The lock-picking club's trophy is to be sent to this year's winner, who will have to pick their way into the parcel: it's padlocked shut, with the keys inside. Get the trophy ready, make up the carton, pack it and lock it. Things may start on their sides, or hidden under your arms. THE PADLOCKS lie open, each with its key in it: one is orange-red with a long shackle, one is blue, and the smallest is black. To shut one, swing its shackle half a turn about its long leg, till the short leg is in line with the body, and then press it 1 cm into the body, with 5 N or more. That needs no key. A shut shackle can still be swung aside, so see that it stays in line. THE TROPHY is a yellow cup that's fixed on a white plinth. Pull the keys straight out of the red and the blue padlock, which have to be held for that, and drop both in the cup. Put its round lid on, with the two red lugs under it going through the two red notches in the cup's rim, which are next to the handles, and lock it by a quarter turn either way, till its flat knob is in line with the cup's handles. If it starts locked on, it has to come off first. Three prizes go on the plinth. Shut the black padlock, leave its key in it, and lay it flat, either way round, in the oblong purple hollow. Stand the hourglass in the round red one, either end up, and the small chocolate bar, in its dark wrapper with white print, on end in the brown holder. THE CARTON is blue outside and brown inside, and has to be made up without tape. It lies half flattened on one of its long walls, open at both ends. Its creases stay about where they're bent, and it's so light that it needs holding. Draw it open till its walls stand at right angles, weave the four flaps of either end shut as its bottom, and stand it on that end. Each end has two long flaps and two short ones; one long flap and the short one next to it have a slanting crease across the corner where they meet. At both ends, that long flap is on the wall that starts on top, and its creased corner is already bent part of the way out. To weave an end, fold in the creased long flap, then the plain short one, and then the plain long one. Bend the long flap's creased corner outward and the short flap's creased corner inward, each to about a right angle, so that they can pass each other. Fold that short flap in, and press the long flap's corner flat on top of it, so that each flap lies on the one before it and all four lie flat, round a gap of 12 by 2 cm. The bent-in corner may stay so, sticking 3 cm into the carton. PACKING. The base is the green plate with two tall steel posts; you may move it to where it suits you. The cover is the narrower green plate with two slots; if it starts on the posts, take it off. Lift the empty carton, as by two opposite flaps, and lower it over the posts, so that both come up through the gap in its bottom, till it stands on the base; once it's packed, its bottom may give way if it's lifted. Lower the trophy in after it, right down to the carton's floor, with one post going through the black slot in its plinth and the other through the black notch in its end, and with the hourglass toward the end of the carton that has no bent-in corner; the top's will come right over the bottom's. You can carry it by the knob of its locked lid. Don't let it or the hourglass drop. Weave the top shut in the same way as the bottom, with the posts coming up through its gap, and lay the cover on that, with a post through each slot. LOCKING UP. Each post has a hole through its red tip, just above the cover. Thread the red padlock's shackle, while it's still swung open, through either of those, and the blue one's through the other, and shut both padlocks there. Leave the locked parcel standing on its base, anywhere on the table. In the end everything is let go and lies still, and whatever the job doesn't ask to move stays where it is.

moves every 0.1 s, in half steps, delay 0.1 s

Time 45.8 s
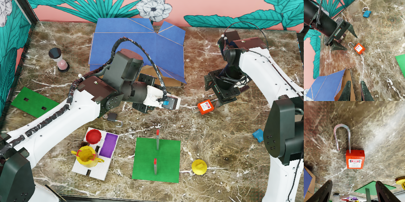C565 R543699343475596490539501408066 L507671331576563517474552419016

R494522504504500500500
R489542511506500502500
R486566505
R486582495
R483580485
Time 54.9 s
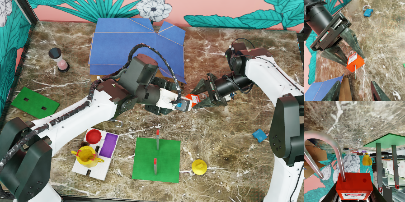C565 R525689335420557482522500402039 L515678333575564517474552418045

L524520502501496516490
L526522502501498510500
L516526503498498506500
L512524503
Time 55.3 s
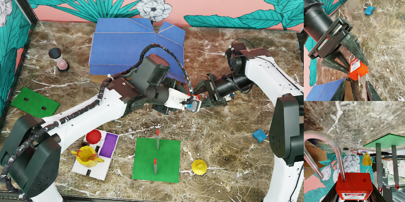C565 R525689335420557482522500402039 L521680334572567519472552420032

L506512502
L506502500
L504498498
L502498498500500498500
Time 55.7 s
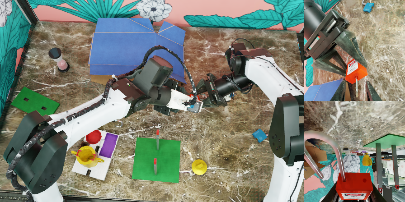C565 R525689335420557482522500402039 L521683334571568518472551419032

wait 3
L500502496
L500502496
L500502496
L498502496
L498502496
L498502496
L498502496
L498502496
L498502496
L498502496
L497504490496504502468
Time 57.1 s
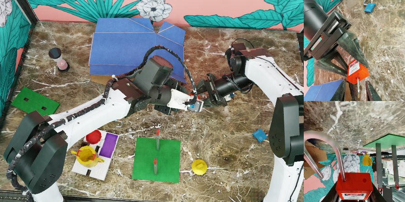C565 R525689335420557482522500402039 L522682335571568519473552419032

L497506484494508502468
L497508482494508502487
L497506486496508502500
L479496481494506502500
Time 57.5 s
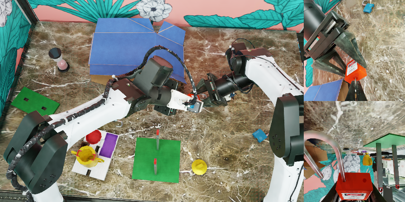C565 R525689336420557482522499402039 L522683334571568518472551419002

L458484479494504502500
L452478473494502502499
L446472474494502504499
R506504506 L444474476494502506499
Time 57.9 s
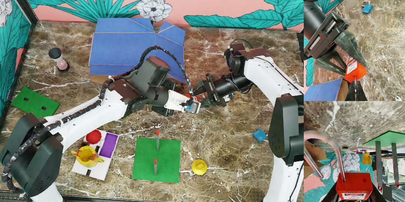C565 R524689335419555481522498403039 L519681333572568518472551419002

R506504506 L446480476493502509499
R508506499500500496490 L440472470493502513499
R507506491498500494490 L432460467493502517499
R533510480497488486490 L402462445492506529499
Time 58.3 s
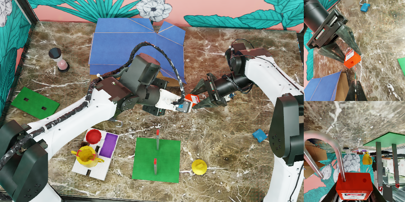C565 R524689335419556482522499402039 L512677331569570517471548417002

R558512468498478478490 L377468428489510539499
R597516451504464474490 L356490412487514549499
R626520431508452469490 L345512402484516555499
R639526424512444469490 L345520398484518557499
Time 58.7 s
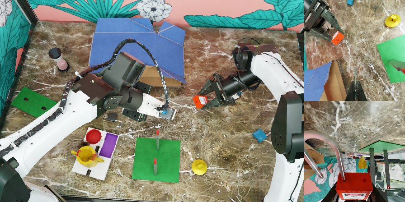C565 R534690334425563478529500404039 L497672322559580512462540417002

R639528426516438471490 L343522397484520559499
R638530440522434472490 L343520399484520559499
R639532450526432472490 L343514401486522559499
R641528450524432470490 L343514403486522559499
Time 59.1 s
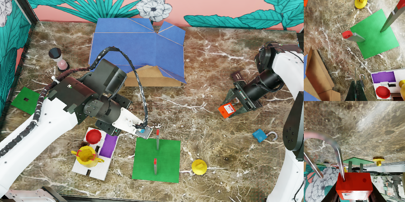C565 R555694328441575471551506414039 L477673311539592505448526419002

R641524446520434471490 L343514403484522559499
R642520442518436469490 L345516402484522557499
R642518440518436469490 L347516402484522557499
R643512446520436467490 L368516419487522549499
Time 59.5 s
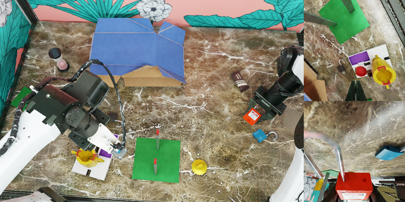C565 R576700324459585467572508431039 L458674300518598501438512423002

R645506456524436466490 L387518434491520543499
R646506462524436464490 L423514457492516531499
R646508462524438464490 L450510469491512521499
R644508464524438466490 L473502486495508512499
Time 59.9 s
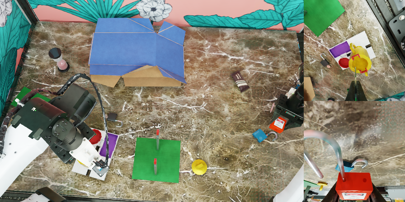C565 R597703318479593471587505451039 L446676294504600501432504427002

R642506468524440466490 L483502493497504508499
R609522475520450475490 L485502491496502506499
R575538481515460485490 L483502489497502508499
R533534484507472491490 L481502485495502508499
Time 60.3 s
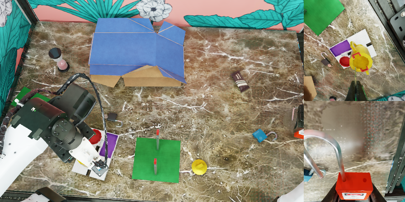C565 R616707313494598479596500471039 L446676295504600502431505428002

R509522485502480496490 L481502483493502509499
R499510488498486496490 L481502483493502509499
R499502486496492496490 L481502483493502509499
R499498486496494496490 L481502483493502509499
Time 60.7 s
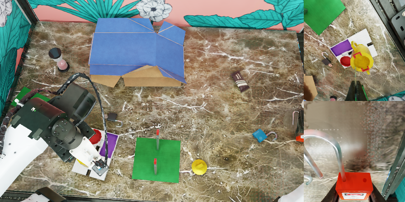C565 R618710312495598482598501479039 L446676295504600503431505428002

R499498484496496496490 L481502481493502509499
R499498484496496496490 L481502481493502509499
R499498484496496496490 L481502481493502509499
R499498484494496496490 L481502481493502509499
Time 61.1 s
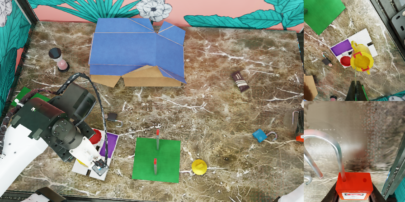C565 R618710313495598482598501480039 L446676295504600503431505428002

R499498484496496496490 L481502481493502509499
R499498484496496496490 L483502483492502507499
R499498484496498496490 L487502487494502504499
R499498484496498496490 L493500492
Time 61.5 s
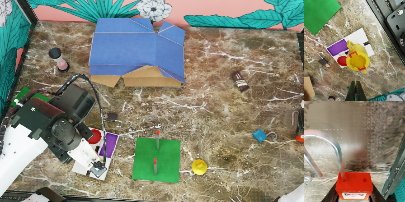C565 R618711312495598482598501480039 L444676294502600501430502429002

R499498484496498496490 L498500494
R499498484494498496490 L498500496
R499498484494498496490
R499498484494498496490
R499498484496498496490
R499498484496498496490
R497506486496496494490 L507512508504500498499
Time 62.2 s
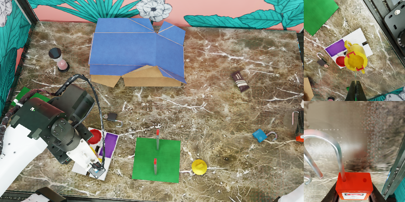C565 R618711312495598482598501480039 L444676293501600500429501429002

R495512492498496494490 L515524519510500495499
R498522494498496494490 L515536521510500495499
R500528494498496496490 L518542523510500495499
R502524496 L513542519508500495499
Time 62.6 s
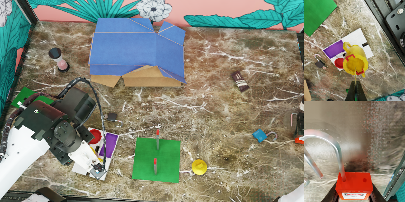C565 R618713312496598482598501480039 L444680293501600500429500429002

R502520496 L513544515508500495499
R499514492496498496490 L509536507504500498499
R497510490494498496490 L504526500500500500499
R501508488494498496522 L502512498500498500515
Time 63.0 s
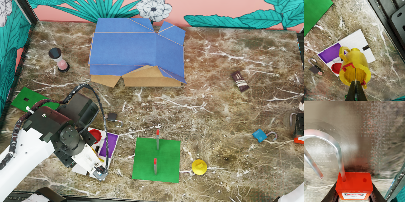C565 R618714312496598482598501480039 L443687293500600499429499429002

R505508486494500496522 L502506496500498500515
R503508484492500497516 L504482502500500500511
R499506482492498499500 L506460506502498498500
R495486484492498499500 L506446506
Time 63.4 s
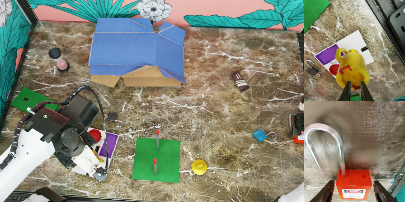C565 R618714312496598482598500481059 L443687292500600498429498429015

R493464486490498499500 L504444502
R493452490490498499500 L502466496
R500442498494498496500 L499482492
R504456498 L502492496
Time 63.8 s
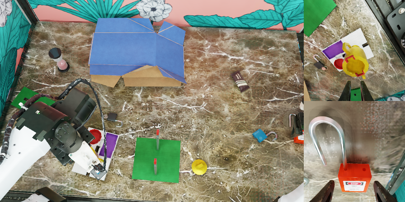C565 R618711312495598480598501481059 L443681293500600500429500429015

R502470496498498494500 L506492502
R500478496 L506492504
R500482498500500496500 L508492505
R500482498 L508492505
